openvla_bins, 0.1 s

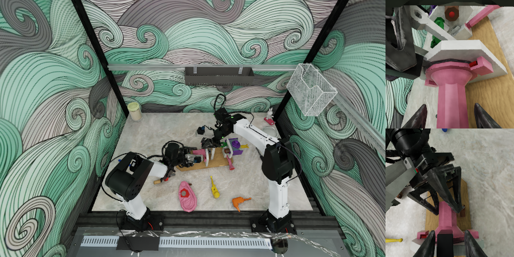R 59 88 857, -69 53 49, -12 -76 64, 36. L 14 142 897, 74 -15 65, 12 99 10, 61. Camera 861, 0 -65 -76

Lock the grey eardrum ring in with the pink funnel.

128 128 128 128 128 128 100 128 128 128 128 128 128 166
